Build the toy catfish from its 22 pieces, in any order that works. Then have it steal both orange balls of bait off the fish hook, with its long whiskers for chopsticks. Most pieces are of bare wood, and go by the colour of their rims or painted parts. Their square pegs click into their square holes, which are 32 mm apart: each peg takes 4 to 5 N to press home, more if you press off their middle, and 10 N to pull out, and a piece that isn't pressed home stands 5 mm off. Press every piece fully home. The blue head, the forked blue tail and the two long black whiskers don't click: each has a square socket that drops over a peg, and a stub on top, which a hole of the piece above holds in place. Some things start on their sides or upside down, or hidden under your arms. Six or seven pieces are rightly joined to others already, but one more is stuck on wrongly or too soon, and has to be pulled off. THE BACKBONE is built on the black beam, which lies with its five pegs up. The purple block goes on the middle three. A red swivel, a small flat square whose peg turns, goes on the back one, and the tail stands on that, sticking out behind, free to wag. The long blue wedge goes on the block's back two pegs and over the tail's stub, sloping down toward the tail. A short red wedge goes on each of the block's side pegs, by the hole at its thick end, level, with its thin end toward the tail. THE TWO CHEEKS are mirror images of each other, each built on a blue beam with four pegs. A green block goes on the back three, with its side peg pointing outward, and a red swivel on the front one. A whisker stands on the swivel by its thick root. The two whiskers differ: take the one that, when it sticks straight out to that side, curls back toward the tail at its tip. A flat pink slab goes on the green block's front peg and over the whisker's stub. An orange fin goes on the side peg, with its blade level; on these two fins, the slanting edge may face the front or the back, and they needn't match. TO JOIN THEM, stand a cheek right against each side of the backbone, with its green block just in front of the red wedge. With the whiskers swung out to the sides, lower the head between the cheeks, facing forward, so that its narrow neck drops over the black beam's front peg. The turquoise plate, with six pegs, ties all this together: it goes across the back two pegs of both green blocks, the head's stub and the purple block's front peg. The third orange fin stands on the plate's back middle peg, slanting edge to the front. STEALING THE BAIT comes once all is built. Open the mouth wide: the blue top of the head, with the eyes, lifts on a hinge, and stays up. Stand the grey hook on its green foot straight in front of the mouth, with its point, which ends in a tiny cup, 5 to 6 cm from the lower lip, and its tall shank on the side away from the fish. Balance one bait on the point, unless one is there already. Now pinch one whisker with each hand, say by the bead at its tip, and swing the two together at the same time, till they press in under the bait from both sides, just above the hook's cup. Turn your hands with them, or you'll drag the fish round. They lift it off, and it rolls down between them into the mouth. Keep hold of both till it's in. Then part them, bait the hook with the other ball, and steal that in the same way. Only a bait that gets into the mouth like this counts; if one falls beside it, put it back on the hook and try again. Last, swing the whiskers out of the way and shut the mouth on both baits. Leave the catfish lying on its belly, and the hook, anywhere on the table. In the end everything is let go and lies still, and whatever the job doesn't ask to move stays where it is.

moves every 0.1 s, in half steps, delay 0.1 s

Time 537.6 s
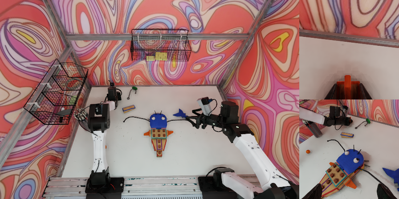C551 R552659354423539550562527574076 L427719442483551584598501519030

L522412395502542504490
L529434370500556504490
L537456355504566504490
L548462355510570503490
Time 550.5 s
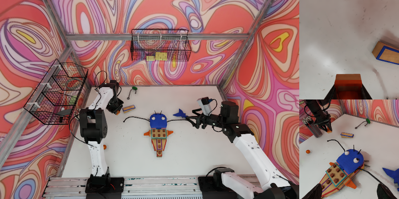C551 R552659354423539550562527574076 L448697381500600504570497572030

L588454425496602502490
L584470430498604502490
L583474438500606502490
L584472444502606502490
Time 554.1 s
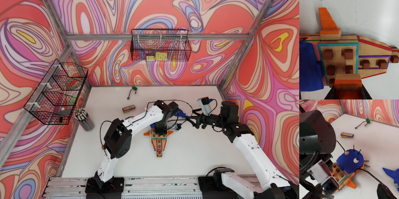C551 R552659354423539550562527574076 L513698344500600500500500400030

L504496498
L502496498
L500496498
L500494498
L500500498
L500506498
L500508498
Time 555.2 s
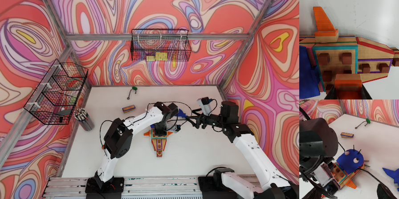C551 R552659354423539550562527574076 L512702344499600499500499400030

L504492504504498496490
L504488502
L502488502
L502488500
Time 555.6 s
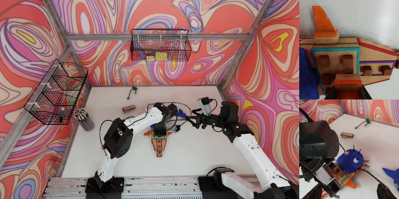C551 R552659354423539550562527574076 L512702344500600499501499400030

L502488500
L502488500
L502488500
L502488500
L502488500
L502488500
L502488500
L502488500
L500492500
L500496498
hold
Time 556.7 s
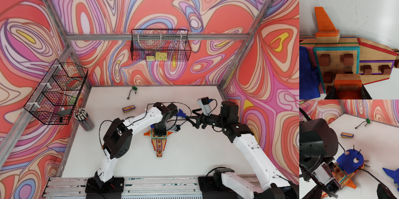C551 R552659354423539550562527574076 L512701344501600500501500400030

L500504498
L500506498
L500506498
L500506498
L500506498
L500504498
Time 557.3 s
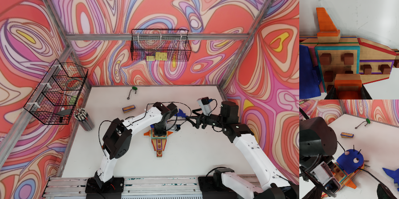C551 R552659354423539550562527574076 L512701344501600501501501400030

hold
hold
hold
L500500500
L500496500
hold
hold
hold
hold
L498498500
L496498500
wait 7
L500504500
L502512498498500502490
L502512498
L502516498496500502490
L502522498495500505490
L502524498495502505490
L502526498495502507490
L502526500497500506490
L502526500496500504490
L502526500496500504490
L502526500496502504490
L502526500496502504490
L502526500496500504490
L502524500496500504490
L502526500496500504490
L502526500496500504490
L502526500496500504490
L502526500496502504490
L502526500496502504490
L502524500496500504490
L502524500496500504490
L502524500496500504490
L504498502500500502490
L507474505504500498490
L507462505
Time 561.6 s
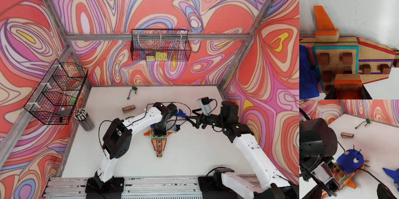C551 R552659355423539550562527574076 L512701344501600499501499400030

L507454505505502495490
L502454502505502495490
L498454500
L500466500
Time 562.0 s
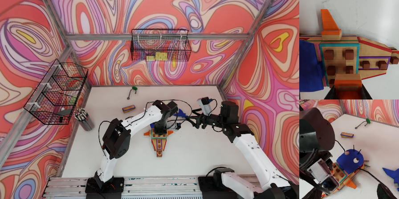C551 R552659355423539550562527574076 L512696344502600501501501400030

L500480502502500498490
L498496500500500500490
L500504500498500502490
L500508500
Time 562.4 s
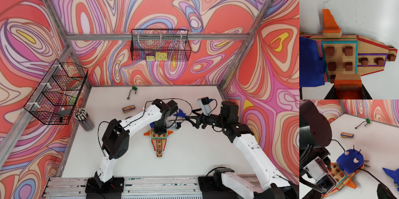C551 R552659355423539550562527574076 L512695344502600500501500400030

L500508500
L500508500
L500508500
L500508500
L500508500
L500508500
L500508500
L500508500
L500506500
L500506502
L502504502
L502506502
L502506502
L502506502
L502506502
L502506502
L502506502
L500504502
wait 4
L500508500
L500514500
L500520500
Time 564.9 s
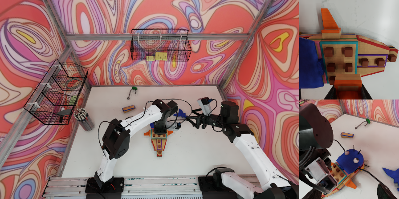C551 R552659355423539550562527574076 L512697344501600500501500400030

L500520502500502502490
L500516502
L500516502
L498518502
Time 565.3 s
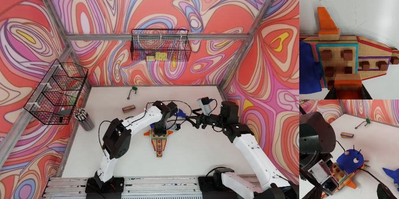C551 R552659355423539550562527574076 L512700344501600500501500400030

L498516502
L500510502
L500506502
hold
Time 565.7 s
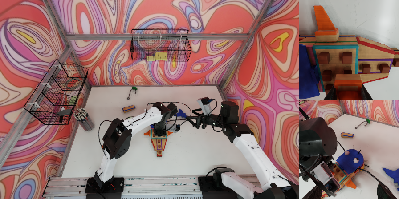C551 R552659355423539550562527574076 L512701344501600500501500400030

hold
hold
hold
hold
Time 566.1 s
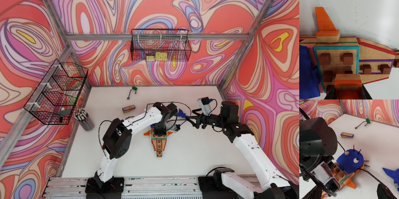C551 R552659355423539550562527574076 L512701344501600500501500400030

hold
hold
hold
L498500502
L496500502
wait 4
L498504500498500500490
L500510500498500502490
L500512498
L500516498496500504490
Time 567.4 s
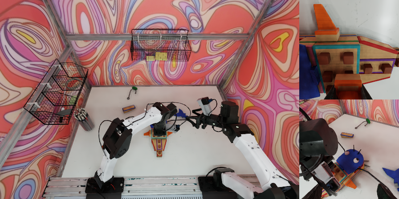C551 R552659355423539550562527574076 L512703344500600499500499400030

L500514498
L500514498
L500516498496500504490
L500516498
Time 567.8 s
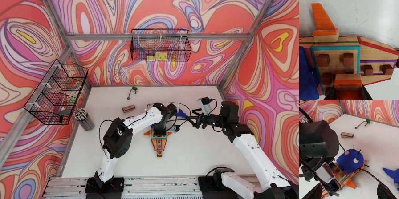C551 R552659355423539550562527574076 L512703344500600499500499400030

L500514498
L500504498
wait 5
L500506498500500500490
L500508498502500498490
L495520493498500500490
L491532489496500504490
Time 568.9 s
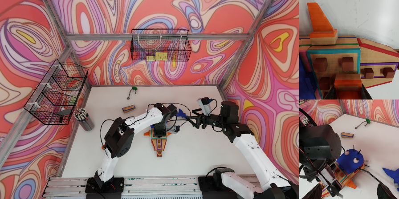C551 R552659355423539550562527574076 L512705344499600498500498400030

L484538486493500507490
L480550480489500511490
L475562475486500516490
L468572471482500520490
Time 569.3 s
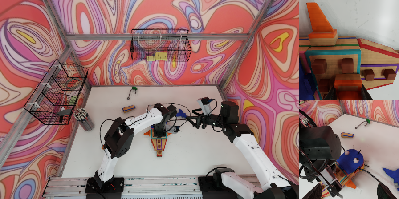C551 R552659355423539550562527574076 L512705344499600498500498400030

L468572471482500520490
L468572471482500518490
L475558477486500516490
L482546482489500511490
L486532487493500507490
L491522491496500504490
L495510495498500502490
L500500498502500498490
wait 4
L498500498502500500514
L498500498500500500507
L498500498500500500505
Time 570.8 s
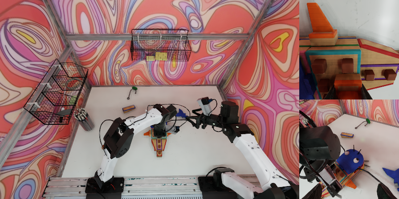C551 R552659355423539550562527574076 L511706344499600498500498400039

L504494502
L504492502
L504492502
L504492502
R506510517490506487500 L506466503504500496500
R514518537481510474500 L509440507503500494500
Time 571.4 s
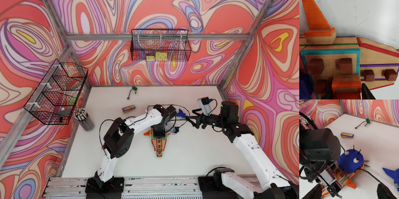C551 R552660356425542551564527572076 L511706344499600498500498400036

R525548561468512451491 L488414503505492491500
R534580570458512434491 L468396500509486489500
R538612568449504421488 L443408495509478489500
R545628559444500414492 L433420498511474487500
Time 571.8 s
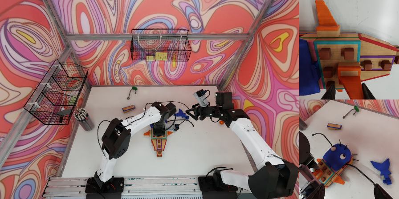C551 R555669371443569543574521564063 L507696344503600502506502400036

R550626549443490410489 L453458497503480494500
R553620540443482408493 L478488499500488498500
R554618532443472410491
R555620526441466410494
